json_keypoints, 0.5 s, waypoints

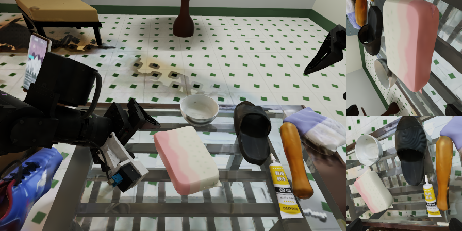R 292 -322 258, 35 30 -89, -28 -87 -41, 94. L 258 43 132, 34 -69 -64, -24 60 -76, 94. Camera -34 -2 480, 72 -5 -69, -4 -100 3
{"right": {"points": [250.4, -357.9, 364.1, 308.2, -272.0, 280.9, 275.9, -371.2, 234.4]}, "left": {"points": [217.4, 125.5, 209.5, 244.5, 77.1, 88.8, 271.4, 8.9, 175.9]}}

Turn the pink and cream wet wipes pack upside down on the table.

{"right": {"points": [250.5, -357.8, 364.1, 308.4, -271.7, 280.9, 276.0, -371.3, 234.3]}, "left": {"points": [214.8, 123.6, 223.7, 237.8, 64.5, 106.8, 262.4, 1.8, 199.5]}}
